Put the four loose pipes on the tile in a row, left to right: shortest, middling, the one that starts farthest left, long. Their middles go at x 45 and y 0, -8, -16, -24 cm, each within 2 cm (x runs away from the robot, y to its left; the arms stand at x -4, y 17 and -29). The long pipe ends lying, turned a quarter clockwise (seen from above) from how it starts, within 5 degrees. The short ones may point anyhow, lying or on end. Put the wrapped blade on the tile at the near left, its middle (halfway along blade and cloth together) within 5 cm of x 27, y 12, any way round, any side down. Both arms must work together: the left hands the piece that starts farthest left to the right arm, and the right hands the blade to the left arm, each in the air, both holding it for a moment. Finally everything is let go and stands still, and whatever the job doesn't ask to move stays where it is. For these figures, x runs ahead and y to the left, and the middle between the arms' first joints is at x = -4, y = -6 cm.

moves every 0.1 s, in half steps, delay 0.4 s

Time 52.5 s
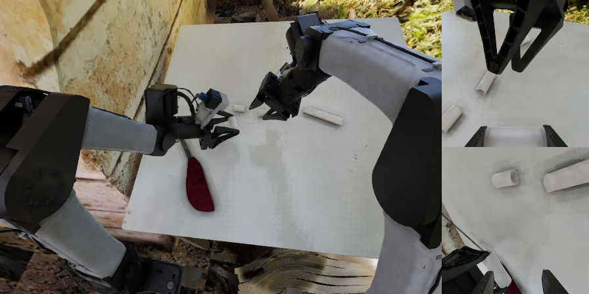C561 R511619343444582511578557474044 L498622338591534524526499403049

R473468485519470506500
R472468484518470508500
R476470490515478507500
R476472490515474507500
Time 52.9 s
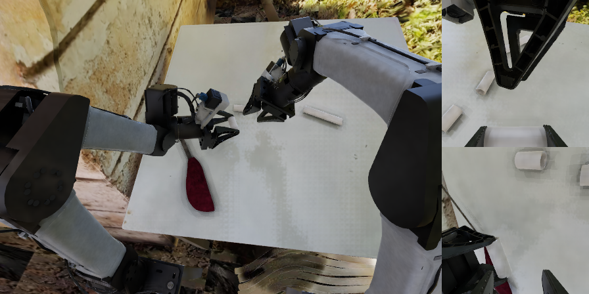C561 R507618340441581506581559494044 L498622338591534524526499403049

R476474490516468508500
R479474495516474508500
R480476502515482507500
R484476503508490507500
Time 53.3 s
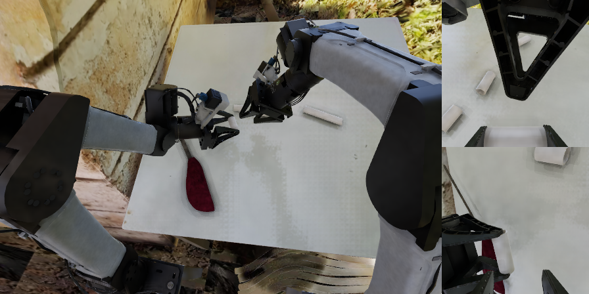C561 R505618338440580503580560506044 L498622338591534524526499403049

R484478503506494506500
R486478504504496506500
R486478504504496506500
R489480502504496506500
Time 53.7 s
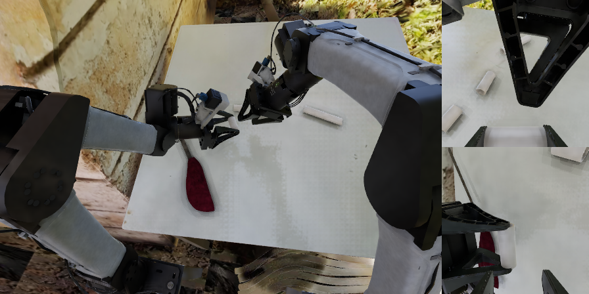C561 R504618337439579500578560517044 L498622338591534524526499403049

R491486501
R496492499
R498494499
R500496500
